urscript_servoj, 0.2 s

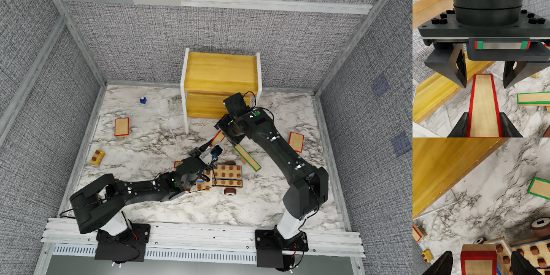R joints 31 102 96 -57 -5 68, 364 -66 194, 33 29 -90, -51 -74 -43, 62. L joints -56 91 40 42 -26 21, 307 -27 199, 86 -50 -14, -50 -75 -42, 31. Camera -91 0 981, 48 0 -88, 4 -100 2
servoj([0.5439, 1.7886, 1.6749, -1.0033, -0.0884, 1.1887]) # right
rq_move(85) # right
servoj([-0.9859, 1.5857, 0.6923, 0.7337, -0.4579, 0.3714]) # left
rq_move(169) # left

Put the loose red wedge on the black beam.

servoj([0.5462, 1.8078, 1.6739, -0.9915, -0.0931, 1.1912]) # right
rq_move(87) # right
rq_move(255) # left
